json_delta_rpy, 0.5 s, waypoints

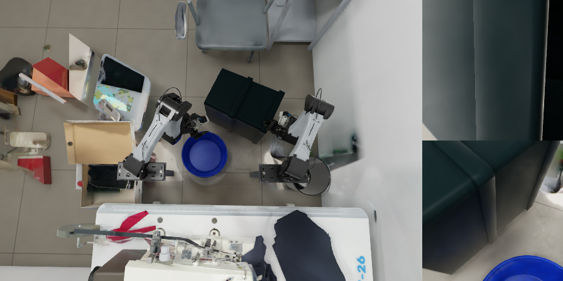R -263 -50 509, -29 74 -60, 93 37 1, 84. L -295 317 428, -53 -50 -69, 31 64 -70, 34. Camera 18 -6 1705, -16 0 -99, -2 100 0

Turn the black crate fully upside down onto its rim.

{"right": {"position": {"x": -0.1, "y": 0.0, "z": 0.1}, "rotation": {"roll": 0.1, "pitch": 0.1, "yaw": 0.0}, "grip": 0.92}, "left": {"position": {"x": 44.2, "y": 45.8, "z": -11.3}, "rotation": {"roll": 6.4, "pitch": -3.5, "yaw": 5.0}, "grip": 0.30}}
